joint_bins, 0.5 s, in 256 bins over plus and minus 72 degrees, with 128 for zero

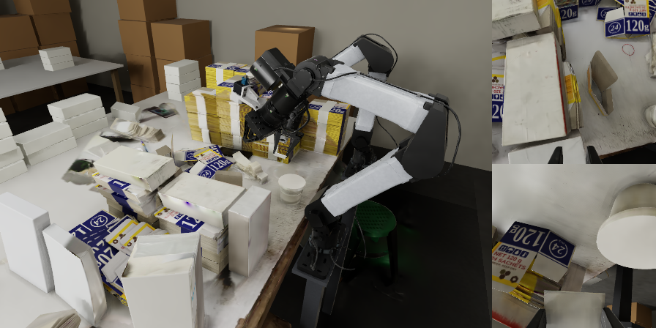R joints 11 87 47 -37 -32 81, 259 -88 185, 8 56 -83, -90 -31 -30, 43. L joints -4 50 62 -62 5 6, 232 200 373, 63 -13 -77, -20 -98 0, 19. Camera -103 822 715, 42 -75 -51, -87 -49 0

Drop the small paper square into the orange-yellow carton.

143 173 186 111 100 150 114 128 128 128 128 128 128 54
